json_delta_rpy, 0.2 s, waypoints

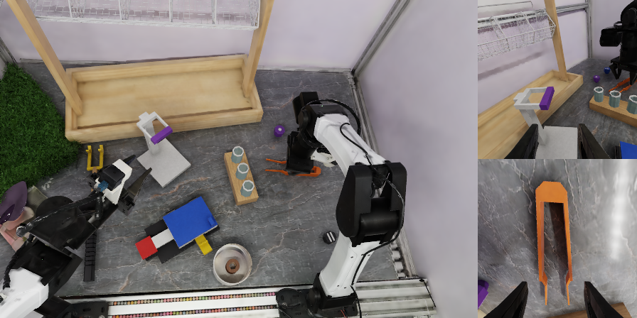R 375 -282 48, 0 1 -100, -98 19 0, 58. L 289 120 227, 79 -60 -8, -60 -77 -22, 37. Camera 5 -6 865, 42 -13 -90, -6 -99 11

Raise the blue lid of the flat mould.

{"right": {"rotation": {"roll": -0.1, "pitch": 0.0, "yaw": 0.0}, "grip": 0.65}, "left": {"position": {"x": 32.6, "y": 20.5, "z": 53.0}, "rotation": {"roll": -6.9, "pitch": -10.3, "yaw": 7.8}, "grip": 0.42}}
